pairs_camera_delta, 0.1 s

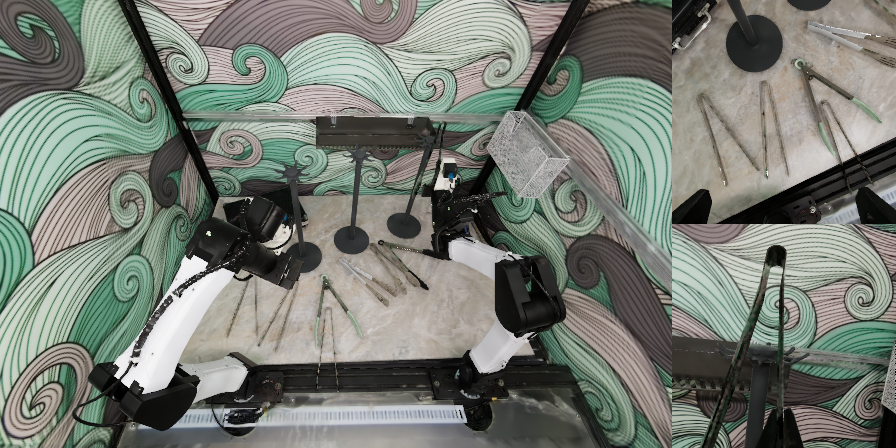R 304 -174 804, 6 -94 33, 99 1 -14, 3. L -138 107 653, 14 32 94, 92 31 -25, 94. Camera 865, 1 -65 -76

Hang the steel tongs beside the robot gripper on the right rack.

R: position x=-2 y=-4 z=+32 rotation rx=-1.4 ry=+0.1 rz=-1.2 grip=-3 | L: position x=+0 y=+0 z=+0 rotation rx=+0.0 ry=-0.1 rz=+0.0
